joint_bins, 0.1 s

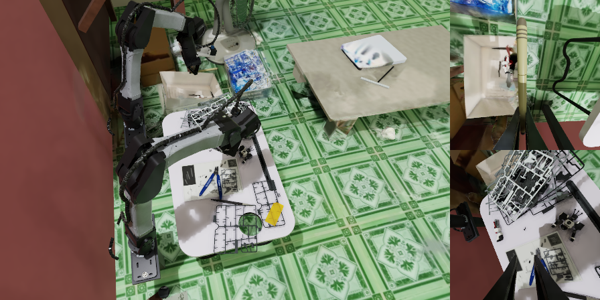R joints 27 104 86 -59 -30 -27, 304 1 398, -6 53 -85, 83 -45 -34, 27. L joints 41 113 78 -54 9 35, 292 469 295, 12 -9 -99, 10 -99 11, 9. Camera 199 -537 1223, 12 52 -85, 98 -22 0

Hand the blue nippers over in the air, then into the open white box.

127 127 126 126 133 120 73 129 135 130 134 120 130 11
